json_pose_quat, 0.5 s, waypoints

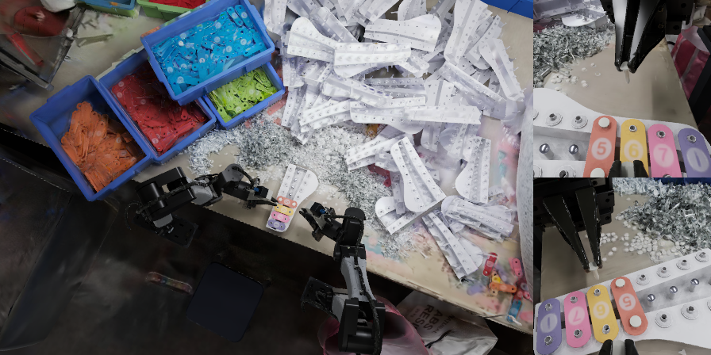R 217 -98 90, 16 89 -43, 96 -23 -13, 9. L 209 2 73, 8 -95 -29, -99 -10 4, 9. Camera 51 -40 1408, 16 7 -98, 41 -91 0
{"right": {"position": [0.217, -0.098, 0.090], "rotation": [0.373, -0.685, -0.494, -0.384], "gripper": 0.009}, "left": {"position": [0.209, 0.002, 0.073], "rotation": [0.412, 0.604, -0.530, 0.429], "gripper": 0.009}}

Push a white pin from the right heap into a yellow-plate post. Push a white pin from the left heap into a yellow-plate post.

{"right": {"position": [0.207, -0.066, 0.084], "rotation": [0.394, -0.613, -0.532, -0.431], "gripper": 0.003}, "left": {"position": [0.204, -0.005, 0.079], "rotation": [0.425, 0.578, -0.533, 0.448], "gripper": 0.004}}
